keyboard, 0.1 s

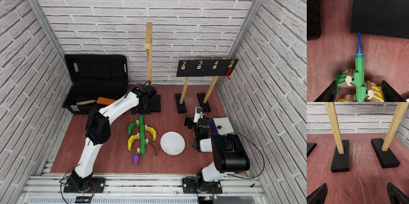R 276 803 521, 5 32 95, 100 -1 -5, 95. L -67 794 535, -8 97 24, 99 5 9, 70. Camera 904, 1 79 62, 100 -1 0

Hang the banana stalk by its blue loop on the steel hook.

L> a2 f9 s1 x1
